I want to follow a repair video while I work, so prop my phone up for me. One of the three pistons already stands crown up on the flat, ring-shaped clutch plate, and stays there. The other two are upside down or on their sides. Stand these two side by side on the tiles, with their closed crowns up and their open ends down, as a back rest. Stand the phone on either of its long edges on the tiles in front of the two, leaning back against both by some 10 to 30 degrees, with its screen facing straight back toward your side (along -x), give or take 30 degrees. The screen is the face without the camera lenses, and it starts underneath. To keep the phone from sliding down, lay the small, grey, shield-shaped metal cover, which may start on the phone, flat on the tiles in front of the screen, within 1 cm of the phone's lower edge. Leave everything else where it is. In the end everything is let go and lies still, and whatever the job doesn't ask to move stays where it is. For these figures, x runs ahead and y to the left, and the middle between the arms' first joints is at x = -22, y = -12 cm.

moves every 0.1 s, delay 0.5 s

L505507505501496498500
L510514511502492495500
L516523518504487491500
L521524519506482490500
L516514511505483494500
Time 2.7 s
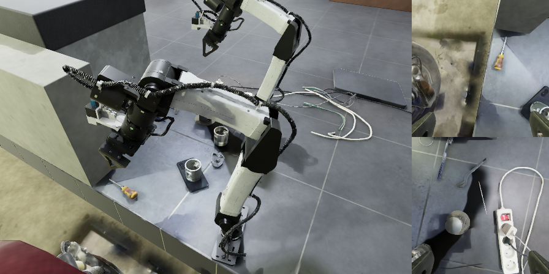C542 R498622517456589515532499595094 L442619366454588511536507593094

L517514511506481493500
L518517514506479491500
L516515511505483492500
L517517512505482490500
L519520513506480488500
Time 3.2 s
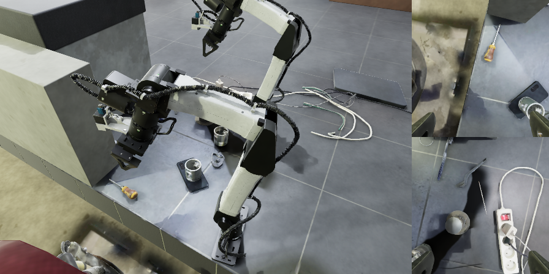C542 R498622517456589515532499595094 L447628373464593511530500595094

L523526518506479484500
L525529520506479481500
L524528521506478479500
L524530522506479477500
L525530523505479476500
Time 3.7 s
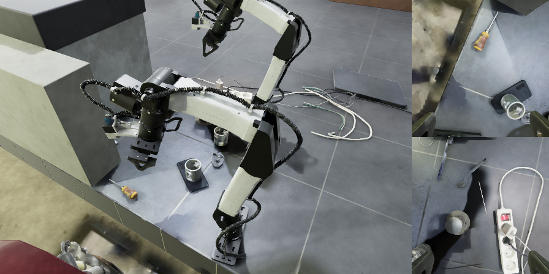C542 R498622517456589515532499595094 L453635379474596511511491599094

L527530523504480475500
L527528523503480475500
L526527523503480475500
L526527523502480475500
L527527523502480475500
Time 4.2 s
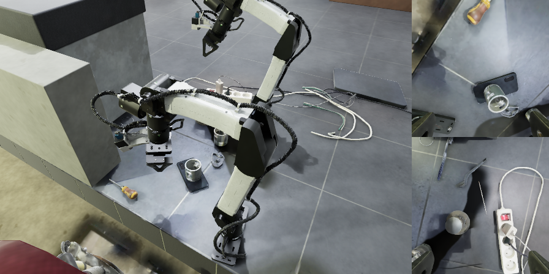C542 R498622517456589515532499595094 L461646387492599513487487598094

L527526522502481477500
L525522519503482480500
L521517517503484483500
L517512513502487486500
L515511511502490487500
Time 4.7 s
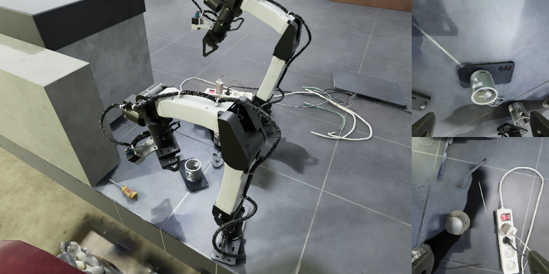C542 R498622517456589515532499595094 L468657396516597516463490593094

L514511507501492488500
L514511505500493489500
L514510504500494490500
L513509504500495490500
L513509503500495490500
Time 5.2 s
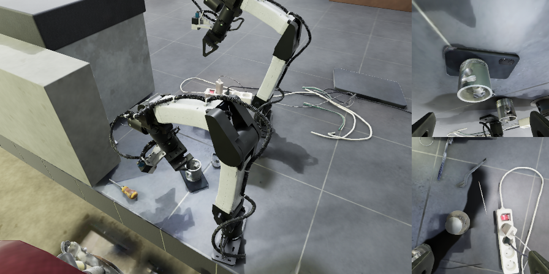C542 R498622517456589515532499595094 L474665402529593524447495585094

L513509503500495490500
L513507501499496491500
L512504500499497492500
L511502500499498493500
L512502499499499493500
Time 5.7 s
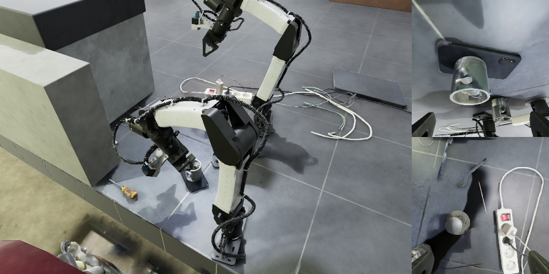C542 R498622517456589515532499595094 L476669404532591528441496581094

L512502498498499493500
L512502498498499493500
L511502497498499494500
L509501496498499495500
L507500496498500496500
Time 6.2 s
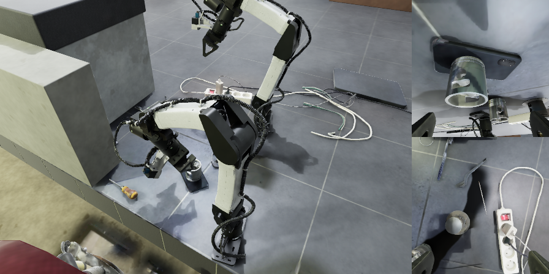C542 R498622517456589515532499595094 L476670405533590530439497579094

L505499497498500497500
L503499497
L502499499
L500499500
hold
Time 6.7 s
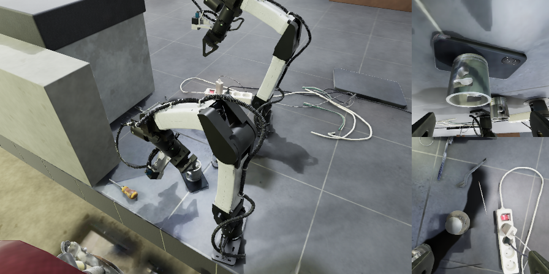C542 R498622517456589515532499595094 L478671406537588530438499579094

hold
L498499501
L498499501
L498499501
L498499501
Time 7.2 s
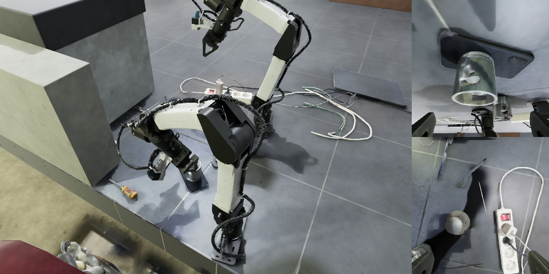C542 R498622517456589515532499595094 L480671405539588528438502579094

L498499501
L498498501
L503506501
L508514501
L512524503
L511529504
L506526507503499503500
L501521508505498505500
L499518508505498504500
L499515508504499504500
L498513508504499504500
L499513507503499503500
L500513505503499502500
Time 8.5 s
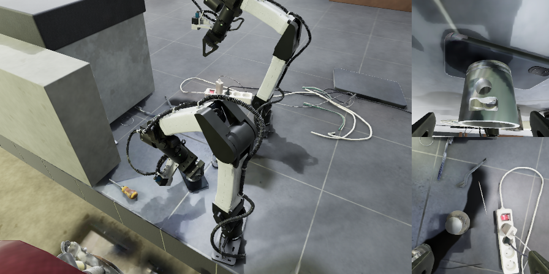C542 R498622517456589515532499595094 L485679404542587525439507579094

L500514504502499502500
L501514504
L501512503
L500509502
L499507502
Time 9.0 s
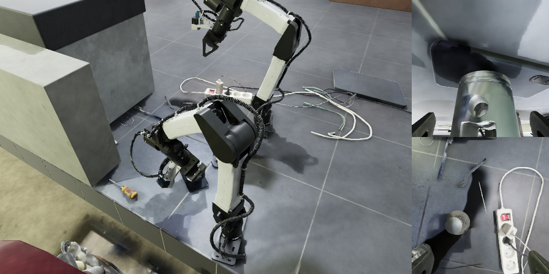C542 R498622517456589515532499595094 L486683406540588527439504579094

L499506501
L500506501
L500505500
L499503501
hold
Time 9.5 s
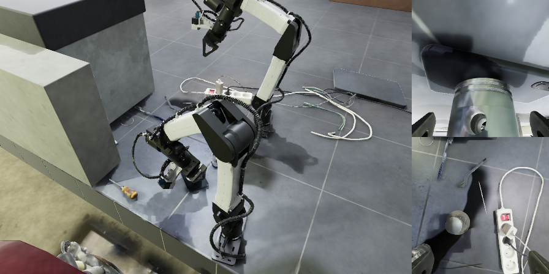C542 R498622517456589515532499595094 L486686407539588527438503579094

hold
hold
hold
hold
L501500499500500499460
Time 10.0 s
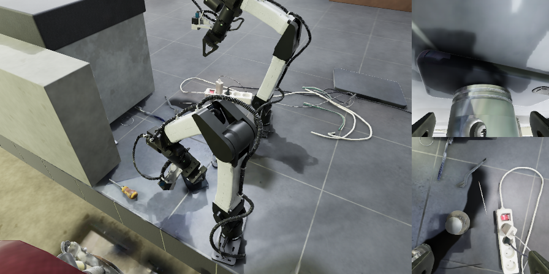C542 R498622517456589515532499595094 L486687407538588528438502578094

L501500499500500499460
L501500499500500499460
L501500499500501500460
L501500499500501500460
L501500499500501500460
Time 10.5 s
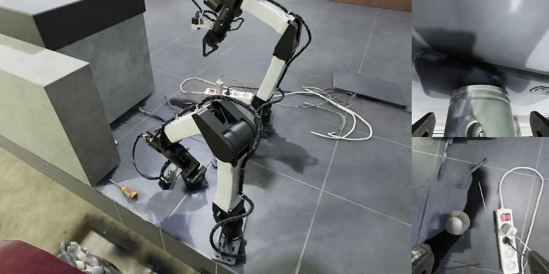C542 R498622517456589515532499595094 L486687408538588529438501578084

L501490499
L501480499
L498471500495501507490
L494462503491502514490
L484461510489503522490
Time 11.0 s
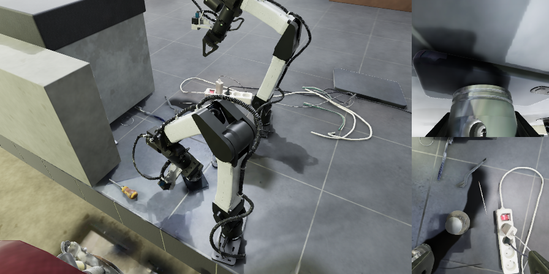C542 R498622517456589515532499595094 L486687408538588529438501578058

L477466510487502525490
L471476509485500526490
L468483508483499526490
L465489510482499526490
L464492510482499527490
L462491511483500528490
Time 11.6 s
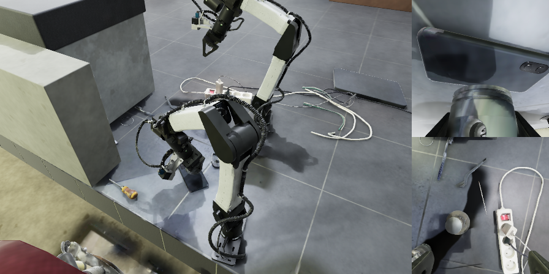C542 R498622517456589515532499595094 L485680411530593521442501582058

L461489511484500530490
L460489512484500530490
L459488512484501531490
L458488513484501531490
L458487513484501532490
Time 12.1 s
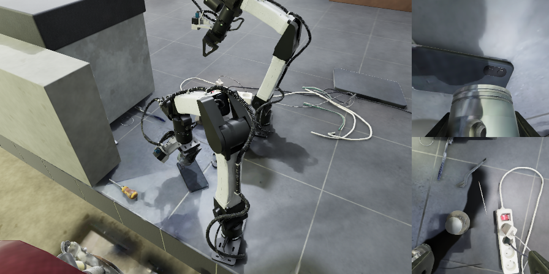C542 R498622517456589515532499595094 L477678417506600503446501584058

L459486513484501532490
L459485513484502533490
L459484512483502533490
L460484512483503533490
L461485512483503534490
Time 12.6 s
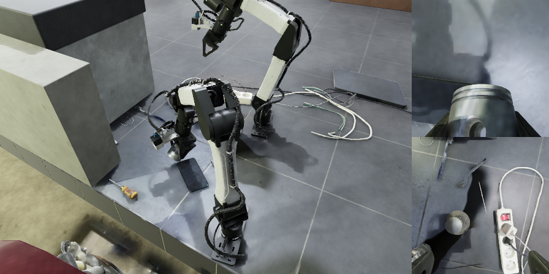C542 R498622517456589515532499595094 L467680424478596485450502586058

L462486512483504534490
L467489510484504533490
L472489507485504531490
L478487505487504528490
L483487505491503522490
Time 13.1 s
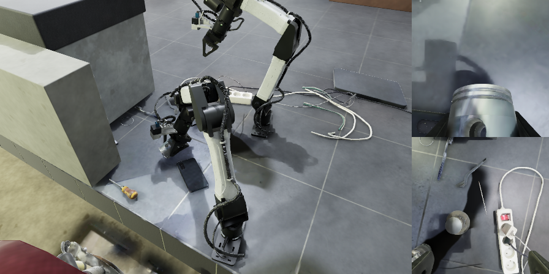C542 R498622517456589515532499595094 L457683431452582470452505588058

L486490503494502517490
L489493502496502513490
L491495502497502510490
L492498503497502509490
L492501503498501508490
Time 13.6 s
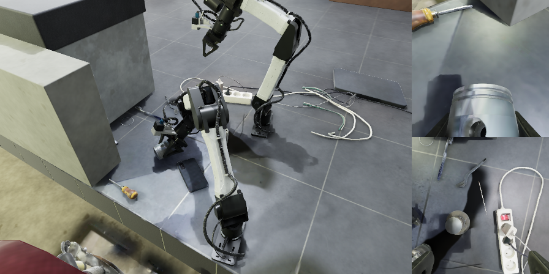C542 R498622517456589515532499595094 L450687433432561460454507589058

L493502503498501508490
L494502503499501507490
L495502503499501505490
L496502503500501505490
L496502503500501504490
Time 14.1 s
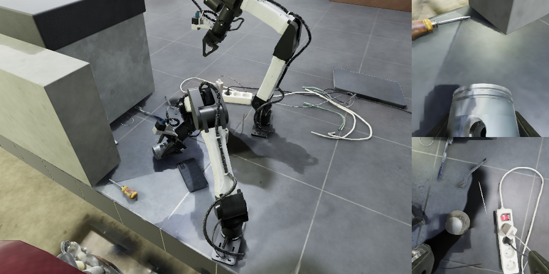C542 R498622517456589515532499595094 L448688433427554458455507589058

L496502503500501504490
L495502503500500504490
L497502503500500504490
L498501503
L499501503
L499501503
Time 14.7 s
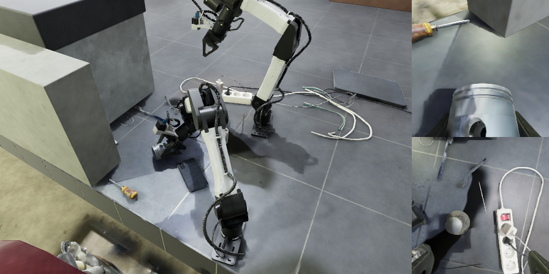C542 R498622517456589515532499595094 L448688434425551458455507589058

L500501502
hold
hold
hold
L500500500500500499538
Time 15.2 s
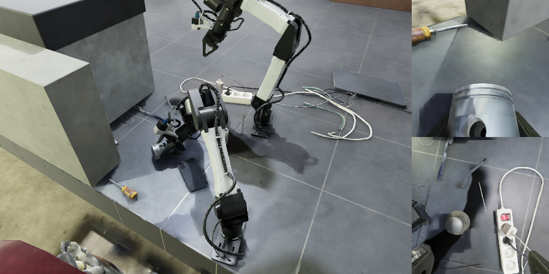C542 R498622517456589515532499595094 L447688434422548458456506589058

L500499500500500499538
L500498500500500499530
L498492500
L497488500
L497488500499501503500
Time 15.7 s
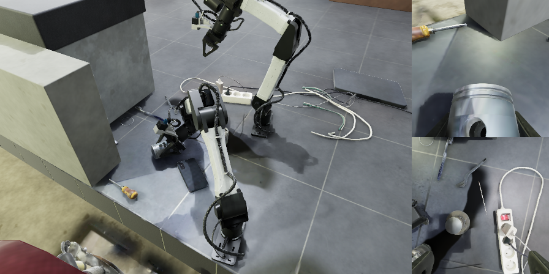C542 R498622517456589515532499595094 L447688435423548459455505589061

R501506496499501498500 L497488500502501495500
R501513491498501496500 L498488500506501488500
R503523484496503493500 L499489500510501481500
R504529479495505491500 L500489500513501476500
R506530476495507491500 L501489500513502476500
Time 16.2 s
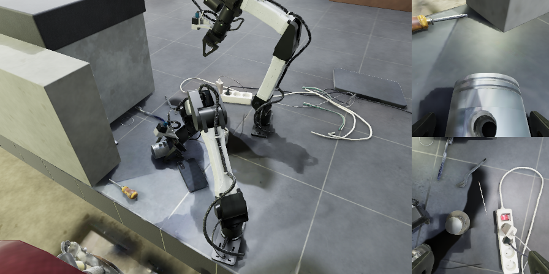C542 R498622517456589515532499595094 L448691435425551458454505589093

R507530476496508491500 L503491502512503477500
R506524480497508493500 L505492501509504481500
R506523479497509493500 L506493501509504482500
R506524477497509493500 L506491500510504481500
R506523477497509493500 L505489500510503483500
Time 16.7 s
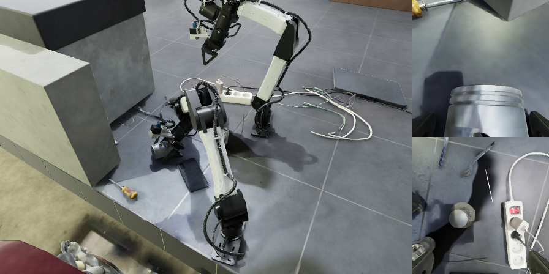C542 R499631511465593510531502595094 L447691435435566462454505588093

R506523475496509492500 L505489500511503482500
R506523474495510491500 L506489501511503482500
R506523475495509491500 L506489502510503483500
R506527473495509488500 L506489502511503482500
R506529470494509487500 L507489503511504481500
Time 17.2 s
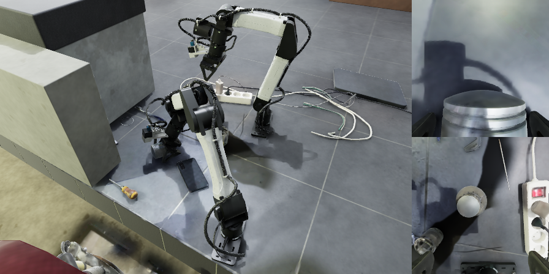C542 R501643500480598505536503593094 L448693435454584471455507589093

R506526471494508487500 L507488503511504482500
R507526468493508486500 L509488503511504480500
R508525465492509485500 L510488502511504479500
R509523467492508486500 L510487502510504481500
R510522465492508485500 L509487502510504481500
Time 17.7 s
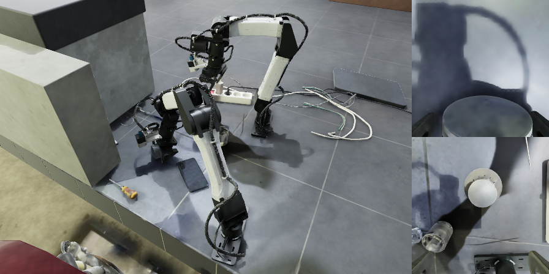C542 R503652489491600501542503591094 L448694435472594480455506589093

R511520463492508484500 L510488502511504481500
R511518464493508484500 L510490501510504482500
R512515467494508485500 L510493499509504482500
R512510471494508487500 L510494500508504482500
R512507474495507488500 L510496501507504483500
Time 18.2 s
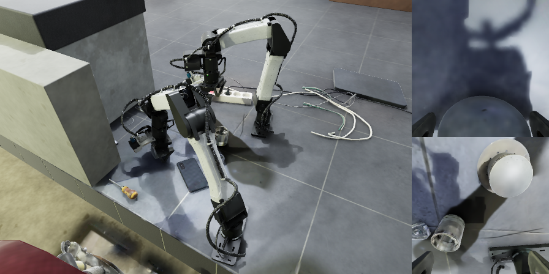C542 R504662477506600494547502588094 L448694436494599492456504590093

R511505477496506489500 L510497500506504485500
R510504482497505490500 L511496499504504488500
R509504486497504491500 L510495499505504488500
R508504489497504492500 L509494500505503488500
R508505490497503492500 L508495499505502488500
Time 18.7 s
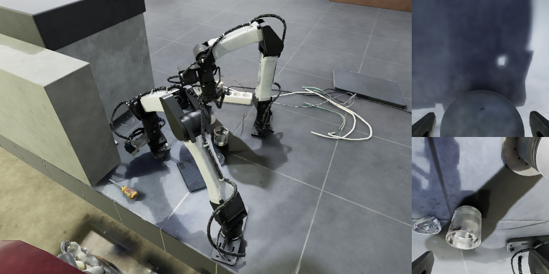C542 R505668465518598487552502586094 L449692436512599503457502590093

R509506490498503492500 L508495498505502488500
R510507490498503492500 L509495498505503487500
R510507491498502492500 L509494498505503488500
R511505494499502492500 L508494499504503491500
R511503496499502492500 L509494498503502493500
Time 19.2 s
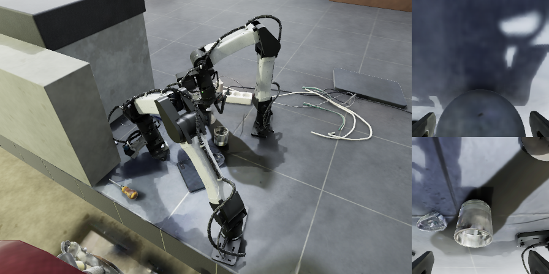C542 R506670460523596484555501584094 L450692437524597508458502591093

R512502497499502493500 L508494499502502495500
R512502497500502493500 L507494499502502496500
R512502498500502493500 L506494498502502496500
R510501498500501494500 L505495498501502497500
R509500499500501495500 L503496499
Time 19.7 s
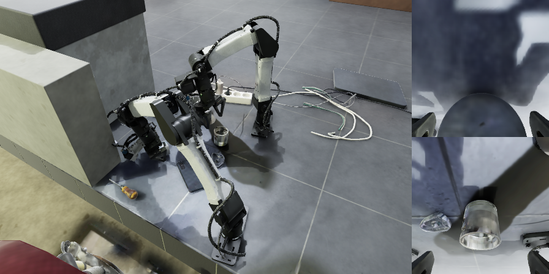C542 R505672458525595482556502583094 L450693437533594512459502591093

R508499500500500496500 L501496500
R508499501501500496500 L500498500
R506499502501500497500
R505499502
R503499501
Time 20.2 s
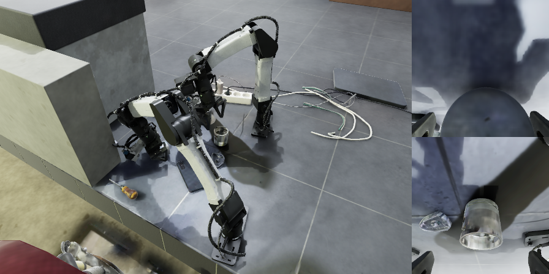C542 R506672457527594480557501582094 L452692437536592513461503592093

hold
hold
hold
hold
L499499500500499500460
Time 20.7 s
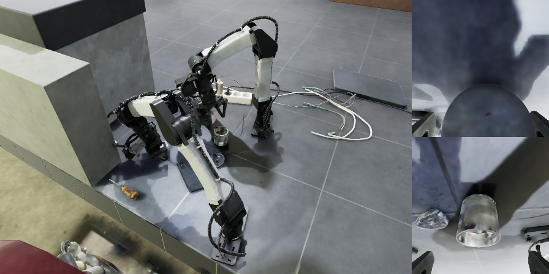C542 R508672457530594480557499582094 L452691437537592513461503592093

L499500500500499500460
L500500500500499500460
L500500500500499500460
L500500500500500500460
L500500500500500500460
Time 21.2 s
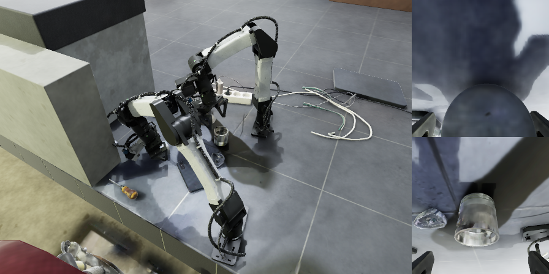C542 R508672457530593481557499582094 L452691437537592513461503592084

R499501500 L500490500
R500502499 L500481500
R500503499 L499478500501504507490
R500504498 L499477501503508513490
R499505498 L499478500504511519490
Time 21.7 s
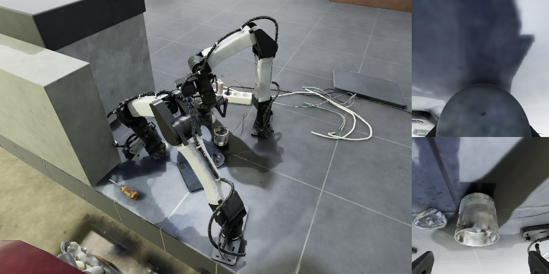C542 R508672457530593481557499582094 L452691437537592513461503592057

R498506497 L497476502506514525490
R497506497 L494476507508516528490
R495506496499500503500 L490478509509517529490
R494507495499500504500 L487481510509517530490
R493508494498500504500 L485481510509517531490
R493509494498500504500 L484480512509517531490
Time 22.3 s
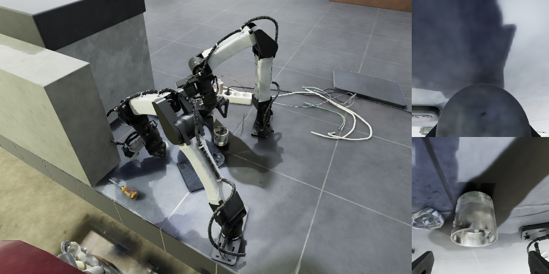C542 R510673457532593481557497582094 L453688434532594511465501594057

R492509494498501505500 L482477514510517532490
R493510493498501505500 L480477515510517532490
R493510493498501505500 L479476517510517533490
R492510493498500505500 L477477519511516533490
R491510493497500505500 L477477521511516533490
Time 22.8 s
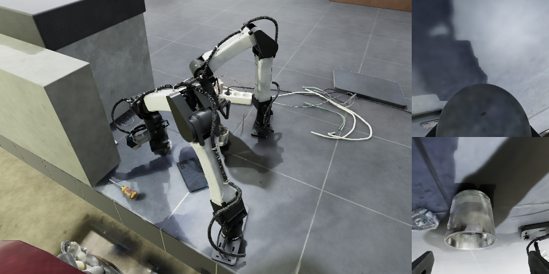C542 R512675456534592482556495583094 L454684434510599512484489598057

R491511493497501505500 L476477522512516534490
R492512493497501505500 L474477524512516535490
R492513493498501504500 L474477524513516535490
R492512493498500505500 L474476526514516535490
R491512493498500505500 L475475526515516536490
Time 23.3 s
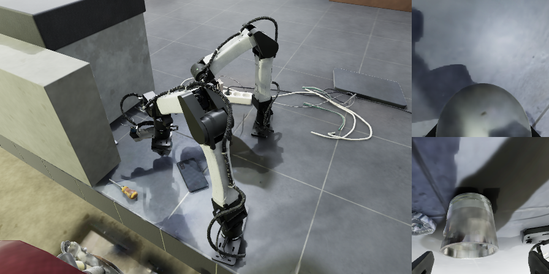C542 R513678456534593483556495583094 L453683434488598518507483598057

R492513494498501504500 L476473526516516536490
R491513494498501504500 L477471527516516537490
R492513494497501504500 L478471526516516537490
R492512494497500504500 L481474523515516536490
R492511494498500504500 L484476520514515535490
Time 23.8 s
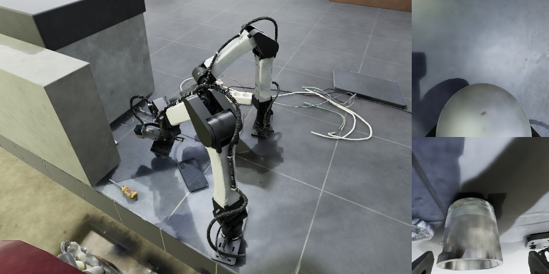C542 R514681455533593483556495583094 L450686435468591527531483594057

R491511494498500504500 L486479518514515534490
R492511494498500503500 L487481517513515534490
R492511495498501503500 L489483517513515533490
R492511495498501503500 L491485514513515532490
R492509495498501503500 L493488511511512525490
